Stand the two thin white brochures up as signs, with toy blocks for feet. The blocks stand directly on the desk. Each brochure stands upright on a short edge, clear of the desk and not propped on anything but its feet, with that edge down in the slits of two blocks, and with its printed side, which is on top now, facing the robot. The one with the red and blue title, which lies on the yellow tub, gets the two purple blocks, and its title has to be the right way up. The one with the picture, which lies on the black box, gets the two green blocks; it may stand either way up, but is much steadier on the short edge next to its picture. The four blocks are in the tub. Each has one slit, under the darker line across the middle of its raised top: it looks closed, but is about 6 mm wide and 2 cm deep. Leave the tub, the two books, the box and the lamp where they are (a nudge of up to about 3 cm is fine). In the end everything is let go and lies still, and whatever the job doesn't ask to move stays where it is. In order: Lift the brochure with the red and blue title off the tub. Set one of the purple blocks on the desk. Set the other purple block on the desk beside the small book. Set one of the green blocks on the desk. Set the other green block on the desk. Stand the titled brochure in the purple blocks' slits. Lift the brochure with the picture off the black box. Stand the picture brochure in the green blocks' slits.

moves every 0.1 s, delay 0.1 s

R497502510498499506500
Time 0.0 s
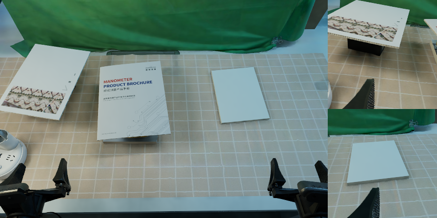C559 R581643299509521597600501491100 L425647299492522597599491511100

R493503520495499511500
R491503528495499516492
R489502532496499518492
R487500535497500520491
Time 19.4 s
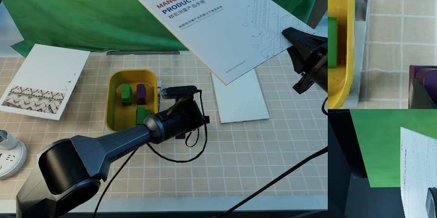C559 R554576335448500586495600497004 L512665337496592540600501507025

L506515498
L505515498
L505513498
L505510498
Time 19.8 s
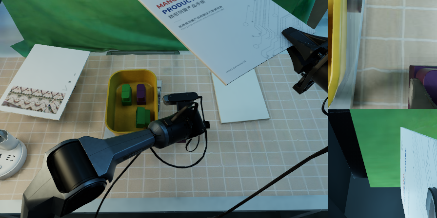C559 R554576335448500586495600497004 L513672337495591541600502508025

L505509498
L505508498
L505508498
L505508498
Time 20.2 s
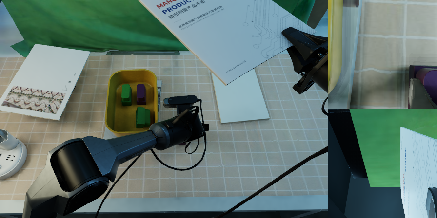C559 R554576335448500586495600497004 L513675337495591541600502508025

L505505498
L504502498
L504500498
L504499498
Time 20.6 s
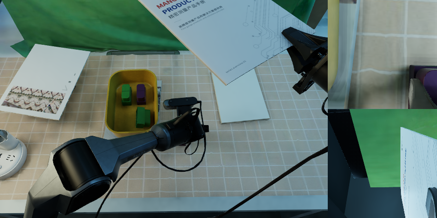C559 R554576335448500586495600497004 L513677337495591541600502508025

L504499498
L504499498
L503499498
L502499499
hold
L501498500500501500530
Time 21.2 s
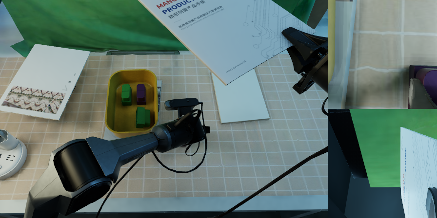C559 R554576335448500586495600497004 L514677336496591541600502507025

L501497500499500500530
L501485500499500500520
L500472500
L499458502500500500500
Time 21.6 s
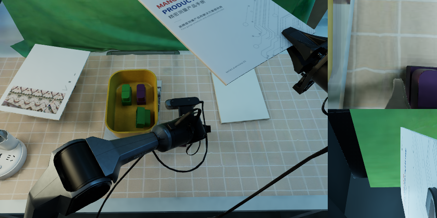C559 R554576335448500586495600497004 L514675336496591541600501507054

L499447504501500499500
L493444515504501499500
L486445524505501499500
L476458529505500500495
